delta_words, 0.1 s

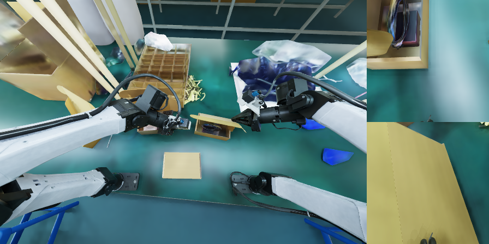R 220 412 189, -71 68 19, 44 21 87, 0. L -20 449 165, 66 75 -1, -20 17 -96, 0. Camera 554, -1 92 40, 100 1 0

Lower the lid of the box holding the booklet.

R left 4 down 29 near 27 tipaway 2 cw 1 tipright 3 open 1 L down 3 near 5 tipaway 1 cw 1 tipright 1
